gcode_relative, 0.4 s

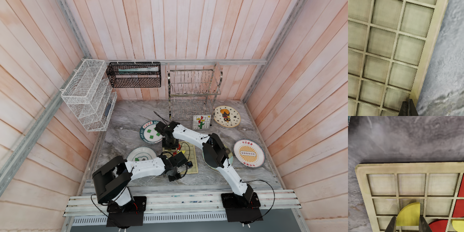R 303 75 26, 1 6 -100, -2 -100 -6, 23. L 152 41 19, 14 -23 -96, -96 -26 -8, 1. Camera -107 68 892, 62 -3 -78, -3 -100 1

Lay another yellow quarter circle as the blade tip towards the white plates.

T1 G91 G1 X4.2 Y-4.8 Z0.9 A0.0 B0.0 C0.0 S12.5
T2 G91 G1 X0.0 Y0.0 Z-0.4 A0.0 B0.0 C0.0 S2.0
